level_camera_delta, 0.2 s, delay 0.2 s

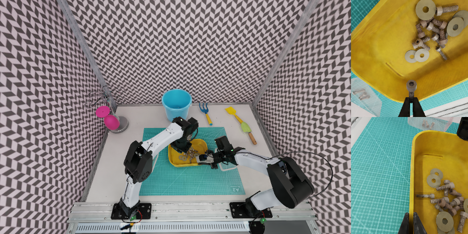R 128 820 313, -79 62 -3, -15 -15 98, 7. L 15 769 364, -4 100 -4, 84 1 -55, 5. Camera 882, -1 78 63, 100 2 0

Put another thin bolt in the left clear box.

R500500500500500500496 L478492496501493498496
